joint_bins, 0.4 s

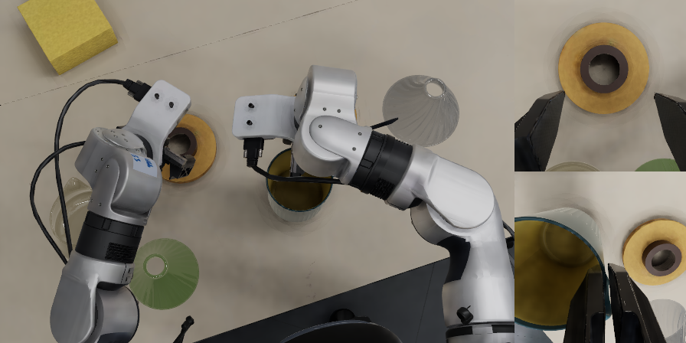R joints -97 -31 67 24 3 74 84, 335 -61 111, 2 9 -100, 95 -32 -1, 4. L joints -80 35 -40 29 -12 72 -54, 390 99 74, 28 -31 -91, -73 -69 1, 67. Camera 102 50 925, 26 -6 -96, -23 -97 0

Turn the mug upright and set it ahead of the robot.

136 133 125 137 128 120 123 0 129 108 129 166 133 101 137 198
